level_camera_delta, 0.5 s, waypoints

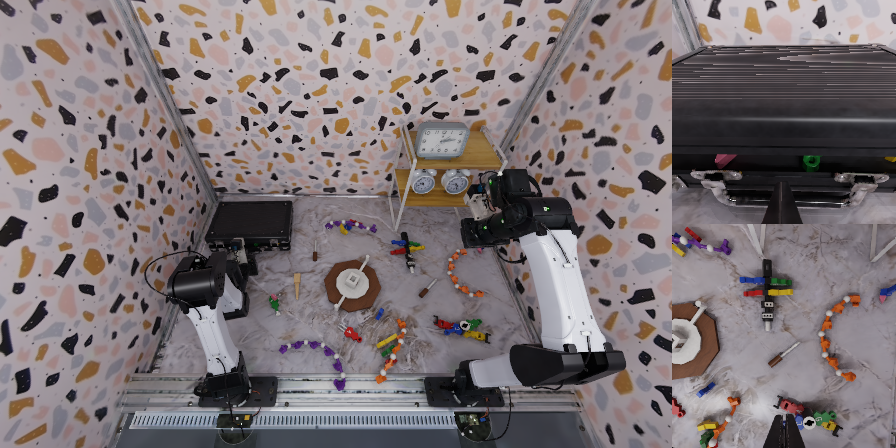R 345 564 424, -5 90 44, 100 2 8, 0. L -305 834 555, -8 24 97, 100 1 8, 0. Camera 879, 2 77 64, 100 -2 0

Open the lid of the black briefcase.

R500500500500500500500 L502483531503501500500
